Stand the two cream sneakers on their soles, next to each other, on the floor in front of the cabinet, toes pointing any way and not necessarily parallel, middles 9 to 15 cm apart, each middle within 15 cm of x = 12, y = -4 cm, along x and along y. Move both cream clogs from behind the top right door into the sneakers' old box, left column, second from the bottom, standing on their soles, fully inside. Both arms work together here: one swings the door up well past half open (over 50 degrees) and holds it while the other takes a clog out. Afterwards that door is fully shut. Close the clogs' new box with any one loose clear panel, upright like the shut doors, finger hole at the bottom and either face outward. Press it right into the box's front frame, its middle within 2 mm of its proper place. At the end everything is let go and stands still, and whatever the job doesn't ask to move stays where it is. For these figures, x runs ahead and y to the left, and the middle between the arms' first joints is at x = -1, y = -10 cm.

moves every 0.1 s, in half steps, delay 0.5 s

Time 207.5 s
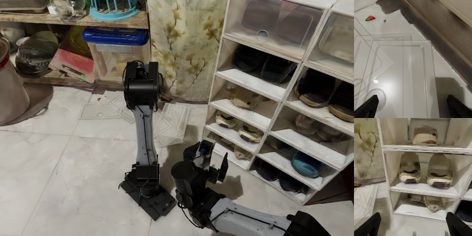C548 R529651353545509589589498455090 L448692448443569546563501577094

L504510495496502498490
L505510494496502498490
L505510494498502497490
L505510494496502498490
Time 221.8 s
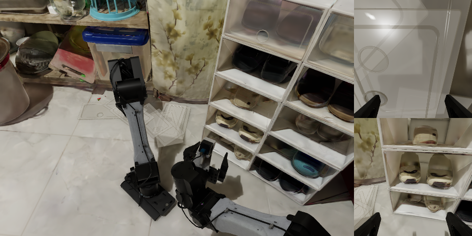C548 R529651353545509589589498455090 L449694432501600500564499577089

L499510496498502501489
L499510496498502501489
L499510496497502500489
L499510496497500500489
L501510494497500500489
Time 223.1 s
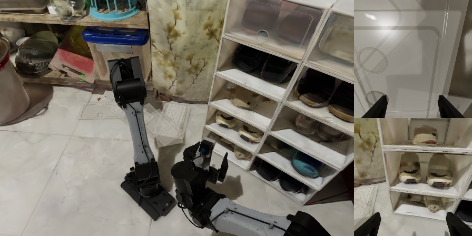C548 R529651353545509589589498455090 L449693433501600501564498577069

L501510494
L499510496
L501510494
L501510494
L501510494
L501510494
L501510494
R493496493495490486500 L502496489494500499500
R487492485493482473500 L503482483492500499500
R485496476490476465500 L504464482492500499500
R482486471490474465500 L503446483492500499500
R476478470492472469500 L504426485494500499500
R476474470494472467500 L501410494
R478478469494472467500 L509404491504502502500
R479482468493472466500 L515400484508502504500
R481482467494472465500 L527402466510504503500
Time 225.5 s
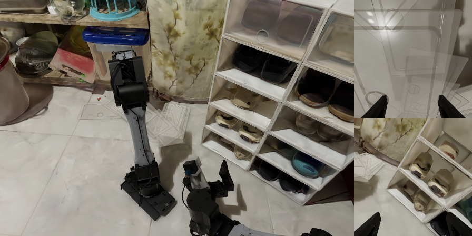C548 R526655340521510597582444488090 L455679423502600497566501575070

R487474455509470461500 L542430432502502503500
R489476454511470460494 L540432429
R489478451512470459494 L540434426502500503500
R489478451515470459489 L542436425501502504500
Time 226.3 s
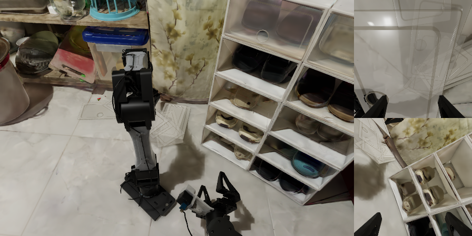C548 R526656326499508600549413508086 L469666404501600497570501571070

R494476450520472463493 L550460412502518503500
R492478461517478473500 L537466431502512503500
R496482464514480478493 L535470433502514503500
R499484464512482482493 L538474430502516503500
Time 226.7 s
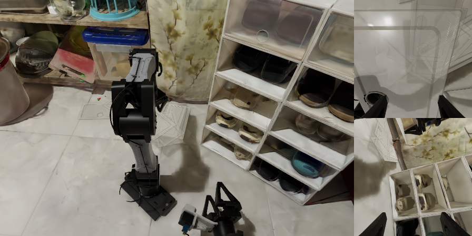C548 R527656319487507599526404510073 L477660395501600497574501567070

R500488466509484486500 L535476433504514502500
R498486477510488493500 L537474429504514502500
R493486487507492500500 L539474427506514501500
R491488491506494501500 L535476435504514502500
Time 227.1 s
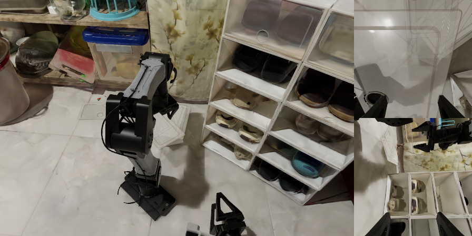C548 R528656312477505597506400506063 L486657384500600497582501558070

R493488493505494504500 L535478433506514501500
R493488493504494505500 L537478431504514499500
R493488493504494505500 L533478437504512499500
R494490495504496505500 L534478438504514499500
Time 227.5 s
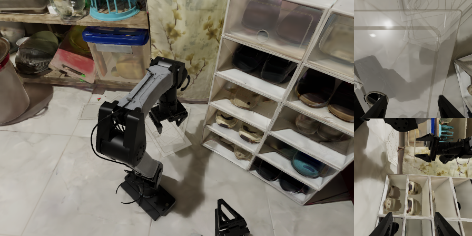C548 R529656308472505596497400504058 L494656375499600497588502547069

R496492495 L539478437505516496500
R499496498 L535478445505516496500
L540476449505520496500
L549476452505524494500
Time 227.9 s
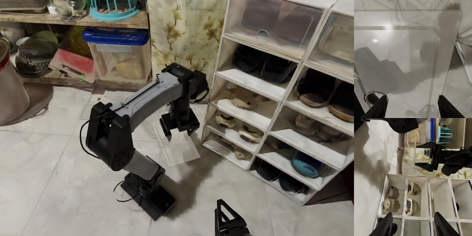C548 R528655308471504596496400503058 L503656365499600498594502533069

L545476463505522494500
R500504500 L553476464506526491500
R501504502 L560474467506530491500
R500504500 L550474474505524489500
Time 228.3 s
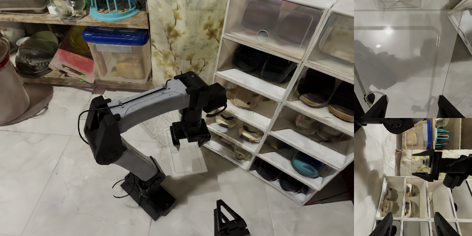C548 R528654307470502595499400501058 L510655355498600498598502520070

R500504500 L550474476505524489500
R500504500 L542474477505522489500
R501504502 L546472474505526489500
R500504500 L534474483505520489500
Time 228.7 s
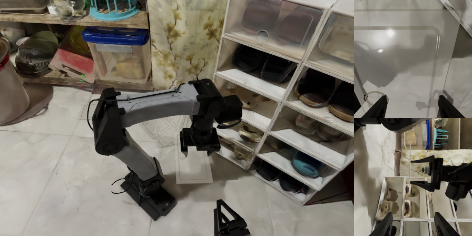C548 R527654307470501595499400501058 L518656348496600498600504503070

R500504500 L528474487503516490500
R501504502 L525472487503514490500
R500504500 L525472487504514492500
L523472488503514490500
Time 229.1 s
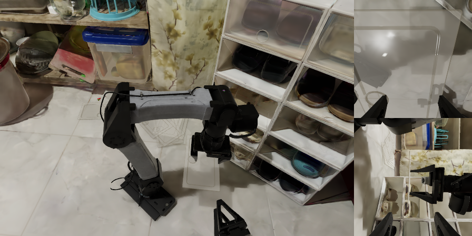C548 R527654307470501595499400501058 L525656343496600499599504489070

L520472490504512492500
L519472492504512492500
L520472490503512493500
L517472493503510490500
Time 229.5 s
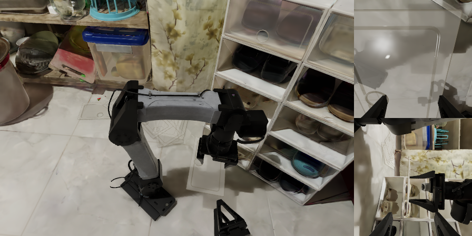C548 R527654307470501595499400501058 L530656340496600499598504481070

L512472496503508490500
L506472498503506490500
L504470499503504490500
L504470499503502490500
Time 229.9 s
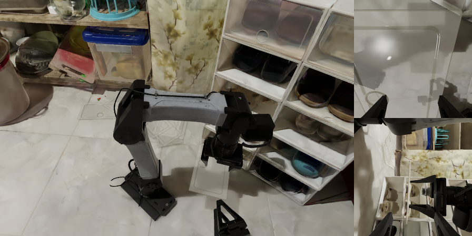C548 R527654307470502595499400501058 L533657338496600499597504476070

L504470499503502490500
L501474502503502493500
L494482502
L491488501
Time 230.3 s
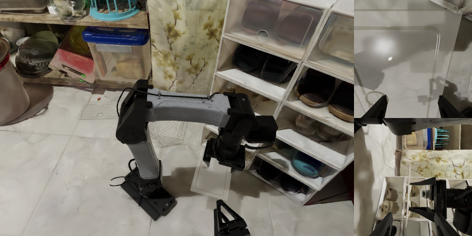C548 R527654307470502595499400501058 L534657338496600499596504473070

L493494500
L496498501
hold
hold
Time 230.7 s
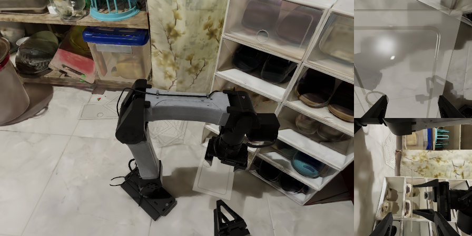C548 R527654307469502595498400501058 L536654337499600500596501472070

hold
R492500516500498500500 L502502499500500500490
R482502533500496500500
R483498532
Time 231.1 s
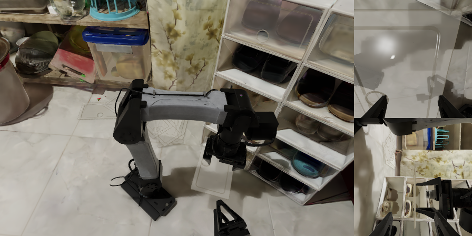C548 R527654307469502595498400501058 L534653338499600501596501472070

R484490539501498502493 L502504499
R484484536502498503493 L502504499
R485486541 L500504500
R489492530 L500504500
R493492525 L500504500
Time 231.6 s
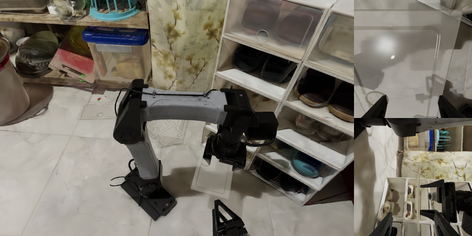C548 R526656309469504595497400503058 L534653338499600501596501472070

R495490524 L500504500
R493486527 L500504500
R494486529502502503500 L500504500
R493488527
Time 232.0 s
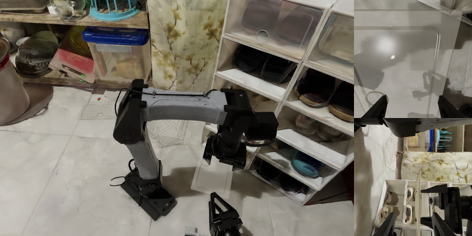C548 R524656314468503595497400503051 L534653338499600501596501472070

R496488528
R498488521
R499488516
R498488511502502503460
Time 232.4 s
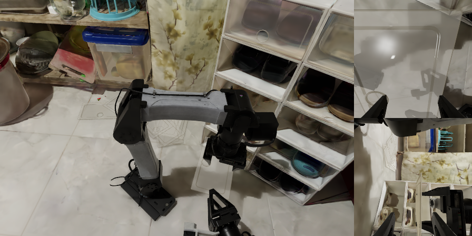C548 R524656316468504595497400503051 L535653338500600501596501472070

R498488511502502503460
R498488511502502503467
R500490510502502503488
R500498507
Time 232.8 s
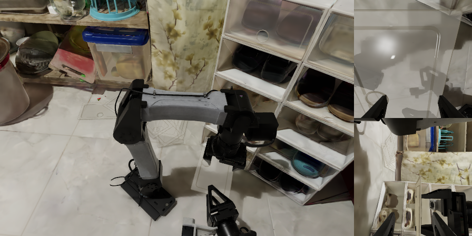C548 R523656319468504595497400503051 L535654338500600501596501472070

R500498507
R502498506
R501498504
R501498504
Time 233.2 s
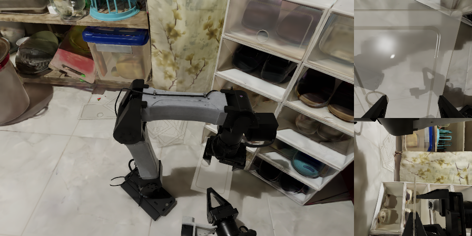C548 R523655319469502595499400502002 L534654338499600501596501472070

R501498504
hold
hold
L499500496
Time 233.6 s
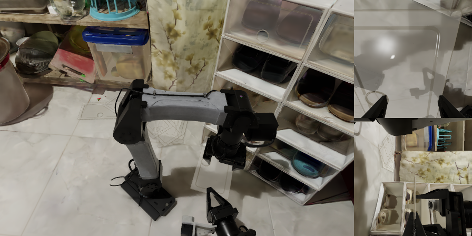C548 R523655320469502595499400502002 L534654338499600502596501471070

L499500496
L499500496
L499500496
L499500496
L499500496
L499500496
L499500496
L501500494
R502500503499500498514 L501500494
R502498506499500498514 L499500496
R503500508500500500511 L499500496
R499502496 L501500509
R495504489499496506500 L501500514507504500490
R495504489499496506500 L501500514507504500490
R493504487497496507486 L501500514507504500490
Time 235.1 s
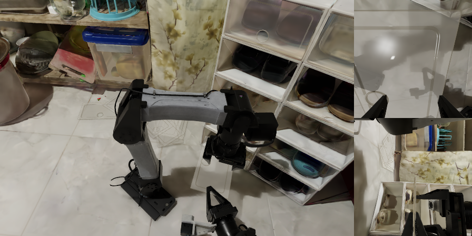C548 R523654321470502595498400502009 L534654337499600500596501472069

R493504487497496507486 L499500513507504500490
R493504487499496508500 L500500510506502501490
R493504487 L496500508
R495504486 L495500506
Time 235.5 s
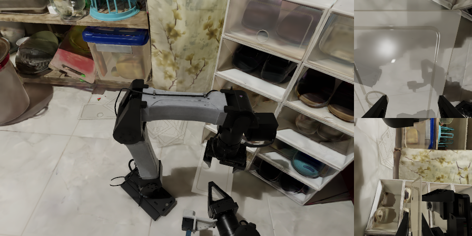C548 R524654323471503596496400501014 L534654336499600497596500474069

R495502486 L496500505
R495504486 L496500505
R495502489 L495500506
R496502491 L495500506
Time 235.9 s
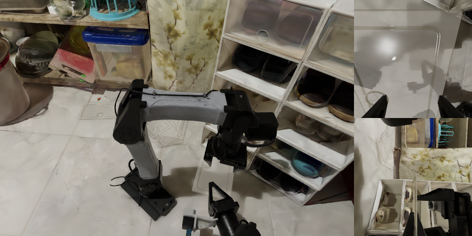C548 R524654324472503596498400502002 L535654337500600499596499473069

R494502492 L494500509
R495502494 L494500509
R494502495 L494500509505502504490
R494502495 L495500511507502503490
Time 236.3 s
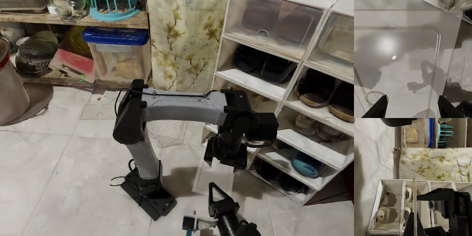C548 R525654323471502596499400502002 L535654336501600498596499473069

R494502495 L495500511507502503490
R495502496 L495502511506502501490
R495502496 L495502511506502501490
R495502496 L495500511506502501490
R495502496 L495500511506502501490
R495502496 L495502511506502501490
R495502496 L495502511506502501490
R495502496499496498520 L495500511506502501490
R495502496499496498520 L495502511506502501490
R496500498500498500515 L497500510
R510494510 L504500495
R515494514501506502500 L506502488493496497490
R511494512501506502500 L505502486493496497490
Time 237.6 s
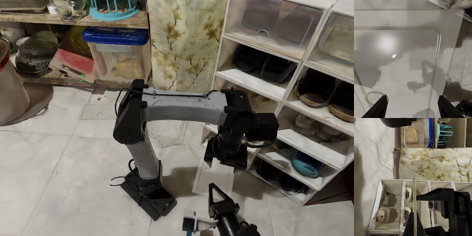C548 R524654322471502596499400502004 L535654336500600498596499472069

R510494510 L505502486493496497490
R506494508 L506500488493496497490
R504494505 L505500489493498497490
R501494504 L504500492
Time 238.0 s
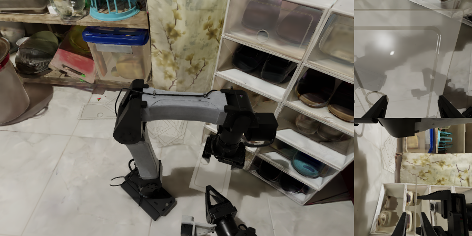C548 R522655320467503594498400502020 L534654339498600504595503470069

R500494503 L504500495
R500494503
hold
hold
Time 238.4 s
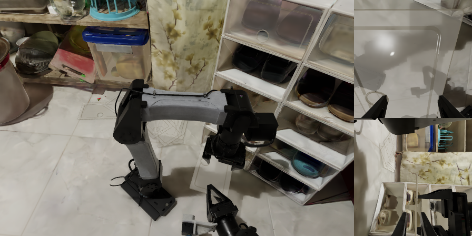C548 R523655321468503595498400502020 L534654338498600502596502471069

hold
hold
R499500496
R499500491
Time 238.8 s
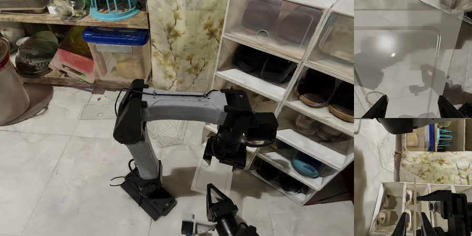C548 R523655321468502595498400502020 L534654337499600500596501471069

R497500490
R499500491
R497500492
R497500492
R497500492
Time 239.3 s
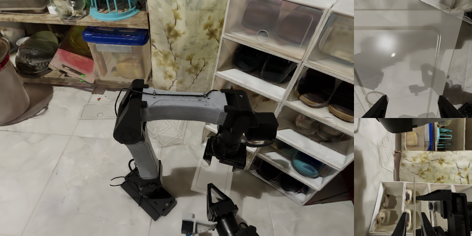C548 R523654321469502595499400502020 L535654337499600500596501471069

R497500492
R498500494500498500480
R499500496500498500480
R502500496500500500492
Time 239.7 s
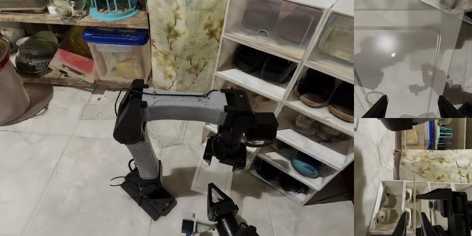C548 R524654322470502595499400502020 L535654337499600500596501471069

hold
hold
hold
hold
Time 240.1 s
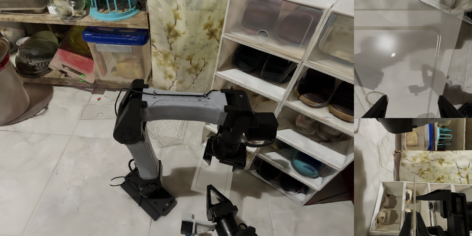C548 R523654321469502595499400502005 L535654337499600500596500471069

hold
L497500502
L497500502
L498500504
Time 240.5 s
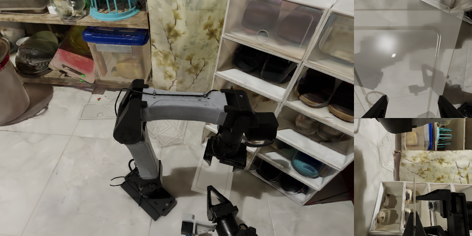C548 R523654321469502595499400502002 L535654337500600499596500471069

L498500504
L498500504
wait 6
L497500502503500500514
L497500502503500500514
L498500501501500502511
R501496504 L503502493
R502496506 L507500490493500497500
R502496506 L507502490493500497500
R502496506 L506500491493500497500
R501496504 L503500490
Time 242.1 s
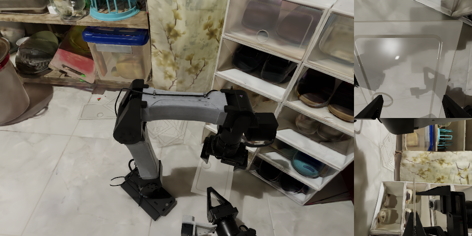C548 R523655320469503595498400502002 L534654338498600502596502471082

R498496504 L503484493497498492500
R498496504 L502468499501498487500
R498496504 L493452510505492484500
R498496504 L484440522510486480500
R500496503 L462446543519476486500
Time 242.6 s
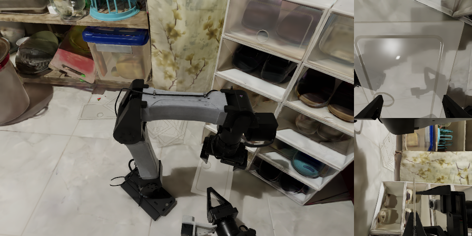C548 R523655320469503595498400502002 L534654338498600502596502471082

R498498501 L443458561526466491500
L448474557525468497500
R501504502497500500499 L443480561526468501500
R504508502496502498499 L438484565527466503500
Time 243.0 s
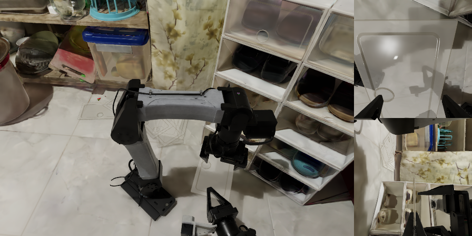C548 R523655320469502595498400502002 L534650338502600501596498472082

R506508501 L448488555522472504500
R507508507492512499499 L446484559523472501500
R511510515488522501499 L442484564521472502500
R510504525484536502499 L437484577521468502505
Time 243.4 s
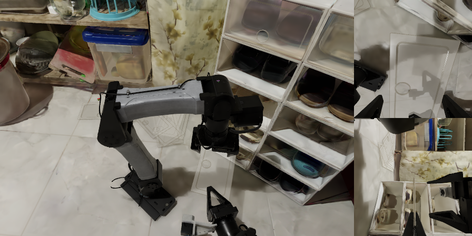C548 R523655320469502595498400502002 L527644344508599511598494484082

R511502529481546501499 L435484581521468502505
R503498528480546502499 L439484583518470502507
R499500526480544502499 L444486583517472503500
R505514516483532497499 L461490563512484503500
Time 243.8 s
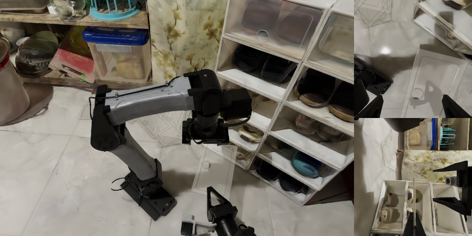C548 R523656321472505596497400505002 L520642352506598520600495498082

R506524515485524496499 L464490556511484502500
R505534514486516495499 L467488553510482500500
R500528517489512495499 L465486557512476499500
R499522513492508496499 L480486541512486499500
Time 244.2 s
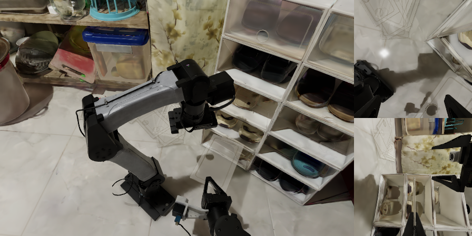C548 R522651327489509599504401510002 L510639364501596528598494518089

R505520516495504496499 L494486529510494497500
R512522523495502496499 L502488520510500497500
R513522525 L504488519509500499500
R509520523 L505488516509500499500
